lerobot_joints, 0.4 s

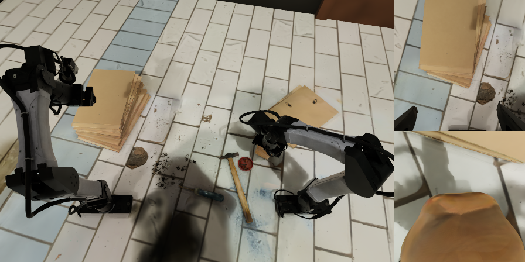R joints 40 82 49 -51 18 72, 225 -261 77, 28 -17 -94, -55 -84 -1, 70. L joints 13 78 99 -84 6 11, 278 425 317, 46 0 -89, 1 -100 1, 92. Camera -199 27 932, 50 0 -86, 0 -100 0
{"right_j1.pos": 39.6, "right_j2.pos": 82.0, "right_j3.pos": 48.9, "right_j4.pos": -50.5, "right_j5.pos": 18.3, "right_j6.pos": 72.1, "right_grip.pos": 76, "left_j1.pos": 12.7, "left_j2.pos": 78.3, "left_j3.pos": 98.7, "left_j4.pos": -84.3, "left_j5.pos": 6.2, "left_j6.pos": 10.8, "left_grip.pos": 100}

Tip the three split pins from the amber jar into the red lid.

{"right_j1.pos": 23.1, "right_j2.pos": 90.5, "right_j3.pos": 55.2, "right_j4.pos": -55.3, "right_j5.pos": -0.7, "right_j6.pos": 57.3, "right_grip.pos": 71, "left_j1.pos": 12.7, "left_j2.pos": 78.3, "left_j3.pos": 98.7, "left_j4.pos": -84.3, "left_j5.pos": 6.2, "left_j6.pos": 10.8, "left_grip.pos": 100}
